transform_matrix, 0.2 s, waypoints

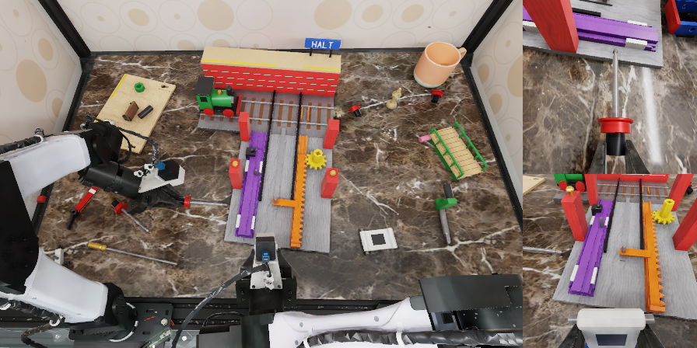R 116 14 92, 84 2 -54, 2 -100 0, 43. L 246 216 54, -7 -68 -73, -99 -2 11, 16. Camera -3 5 702, 43 3 -90, 1 -100 -3
right matrix: 0.537 0.022 0.843 0.116 0.009 -1.000 0.021 0.014 0.843 -0.003 -0.537 0.092; gripper: 0.043
left matrix: 0.085 -0.994 -0.067 0.246 -0.730 -0.017 -0.683 0.216 0.678 0.107 -0.728 0.054; gripper: 0.016

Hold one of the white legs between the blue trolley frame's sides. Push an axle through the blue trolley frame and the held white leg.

right matrix: 0.533 0.019 0.846 0.116 -0.003 -1.000 0.024 0.014 0.846 -0.015 -0.533 0.090; gripper: 0.000
left matrix: 0.142 -0.984 -0.104 0.211 -0.698 -0.025 -0.716 0.200 0.702 0.174 -0.690 0.065; gripper: 0.000
